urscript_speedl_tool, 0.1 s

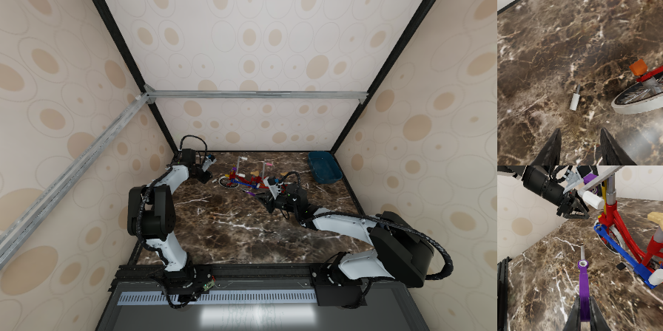R 48 622 340, -85 31 42, 51 35 79, 10. L -214 682 503, 30 82 49, 81 5 -58, 38. Camera 793, 1 76 65, 100 -1 0

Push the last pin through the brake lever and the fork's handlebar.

speedl(in_tool([0.000, 0.000, 0.000, 0.00, 0.00, 0.00]), a=5) # right
rq_move(255) # right
speedl(in_tool([-0.068, -0.039, 0.045, -0.17, -0.07, 0.21]), a=5) # left
rq_move(149) # left
